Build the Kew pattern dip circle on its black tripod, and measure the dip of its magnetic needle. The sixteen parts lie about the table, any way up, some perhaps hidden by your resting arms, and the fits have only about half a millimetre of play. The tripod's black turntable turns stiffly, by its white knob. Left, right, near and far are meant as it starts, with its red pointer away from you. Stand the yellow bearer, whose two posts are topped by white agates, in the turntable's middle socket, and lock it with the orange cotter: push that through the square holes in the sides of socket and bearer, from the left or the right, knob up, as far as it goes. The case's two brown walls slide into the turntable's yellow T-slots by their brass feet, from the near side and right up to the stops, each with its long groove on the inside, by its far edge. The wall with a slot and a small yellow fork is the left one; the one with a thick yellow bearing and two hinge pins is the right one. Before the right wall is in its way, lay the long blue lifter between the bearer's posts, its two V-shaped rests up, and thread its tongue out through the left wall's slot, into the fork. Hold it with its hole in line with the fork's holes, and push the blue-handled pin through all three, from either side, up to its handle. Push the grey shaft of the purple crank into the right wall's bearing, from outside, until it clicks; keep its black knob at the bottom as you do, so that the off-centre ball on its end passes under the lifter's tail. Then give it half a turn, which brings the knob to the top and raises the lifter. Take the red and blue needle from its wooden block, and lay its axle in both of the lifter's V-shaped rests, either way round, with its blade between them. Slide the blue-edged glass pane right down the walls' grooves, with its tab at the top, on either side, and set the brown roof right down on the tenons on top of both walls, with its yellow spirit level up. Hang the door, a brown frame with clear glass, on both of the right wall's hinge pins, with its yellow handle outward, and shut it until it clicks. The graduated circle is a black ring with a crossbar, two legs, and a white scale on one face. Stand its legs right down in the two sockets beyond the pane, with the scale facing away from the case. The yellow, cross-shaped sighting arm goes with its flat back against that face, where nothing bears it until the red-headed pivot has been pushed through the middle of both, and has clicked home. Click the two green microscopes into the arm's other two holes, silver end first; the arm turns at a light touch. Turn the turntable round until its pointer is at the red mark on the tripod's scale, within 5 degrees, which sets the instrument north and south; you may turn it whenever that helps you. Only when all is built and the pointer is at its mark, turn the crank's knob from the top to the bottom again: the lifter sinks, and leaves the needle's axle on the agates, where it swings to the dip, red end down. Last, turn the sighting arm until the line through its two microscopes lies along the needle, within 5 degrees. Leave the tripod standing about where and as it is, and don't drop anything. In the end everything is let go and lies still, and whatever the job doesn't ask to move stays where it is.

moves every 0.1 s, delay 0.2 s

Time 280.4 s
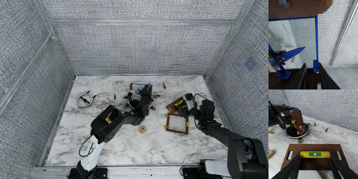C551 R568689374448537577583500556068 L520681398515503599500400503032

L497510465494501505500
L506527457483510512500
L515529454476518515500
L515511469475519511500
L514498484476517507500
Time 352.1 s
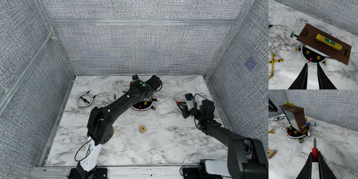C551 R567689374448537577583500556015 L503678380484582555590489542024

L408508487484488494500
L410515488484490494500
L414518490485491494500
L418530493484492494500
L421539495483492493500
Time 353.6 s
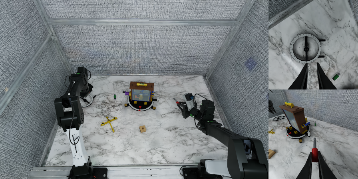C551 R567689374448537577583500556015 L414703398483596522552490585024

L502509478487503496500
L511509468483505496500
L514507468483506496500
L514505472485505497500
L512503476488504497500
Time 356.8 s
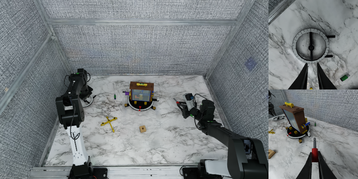C551 R567689374448537577583500556015 L414708394486599510556499583024

L497537498495499501500
L496525501497499501500
L496518503
L496518501
L497518500497500501500
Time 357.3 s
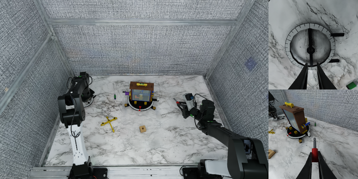C551 R567689374448537577583500556015 L415716394487599508556501583024

L497518499496500501500
L498518499496500501500
L498518498496500501500
L498516498496500501500
L498509500
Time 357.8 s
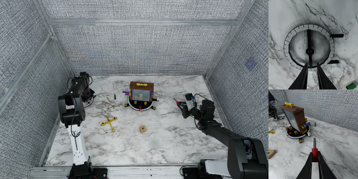C551 R567689374448537577583500556015 L415717394487599507556502583024

L499502501
L499497502
L499496502
L500497501
hold
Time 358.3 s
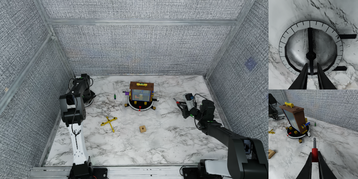C551 R567689374448537577583500556015 L414721393486599504556505583024

hold
hold
L500499499500500499476
L500499500500500499476
L500499500501500499492
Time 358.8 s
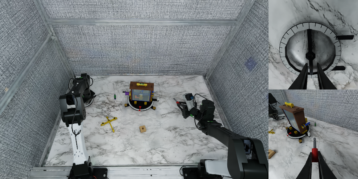C551 R567689374448537577583500556015 L414720394486599505556504583017

L501499501501500499493
L501499500501500499493
L502499499500500499493
L497489500502499500493
L491478502503498500493
L492474500503498500493
L493472499503498500493
L496470497502499500493
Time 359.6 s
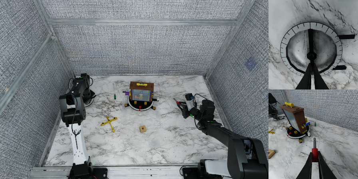C551 R567689374448537577583500556015 L414720394486599504555504583008

L499465496501499500493
L504451504505506503493
L509440511510512505493
L521438501514525509493
L532438491517536513493
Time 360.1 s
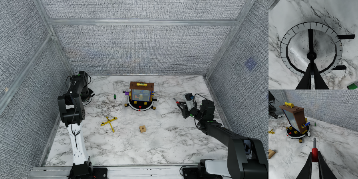C551 R567689374448537577583500556015 L413713393486599504556505583008

L542444481518545518493
L543449486520549520493
L542454495523550523493
L541458500524549525493
L542459502525548527493
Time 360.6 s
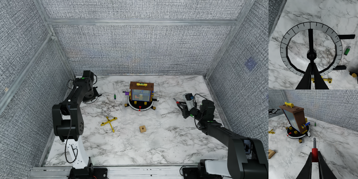C551 R567689374448537577583500556015 L427696382481595526587504548008

L544457505527547528493
L546455507529545530493
L547454509531543531493
L549453510533541532493
L551452511534539532493
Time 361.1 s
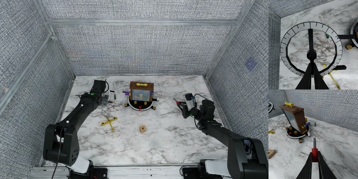C551 R567689374448537577583500556015 L445688376483580557596528491008

L553450512537536533493
L555447512540534532493
L558453514541531533493
L560458515542529533493
L561461515542525531493
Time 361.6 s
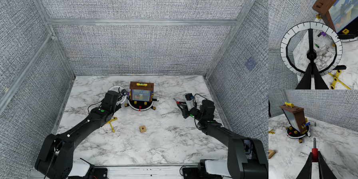C551 R567689374448537577583500556015 L465682375496554584561568459008

L559466514541522529493
L556460515541518522493
L555451517541516516493
L546455518537512510493
L540461518533510506493
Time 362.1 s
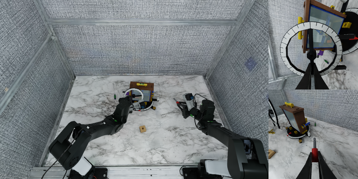C551 R567689374448537577583500556014 L489681380514524596511596474008

L523469520526506501493
L510477521520503497493
L504481517515501494493
L502482514513501493493
L501487507510500494493
